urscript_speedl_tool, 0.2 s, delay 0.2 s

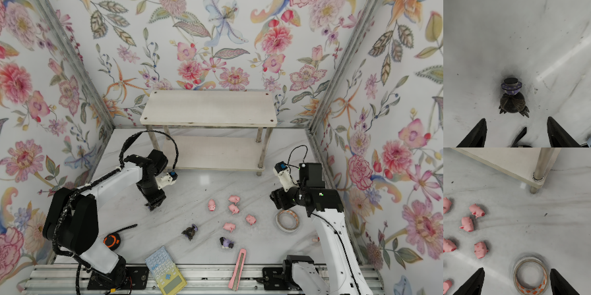R 215 701 369, -23 83 51, 91 0 41, 69. L -276 803 399, -8 100 3, 67 8 -74, 66. Camera 876, 0 77 64, 100 0 0

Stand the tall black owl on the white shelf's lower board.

speedl(in_tool([0.000, 0.000, 0.000, 0.00, 0.00, 0.00]), a=5) # right
rq_move(61) # right
speedl(in_tool([-0.001, -0.002, 0.000, 0.00, 0.00, 0.00]), a=5) # left
rq_move(77) # left
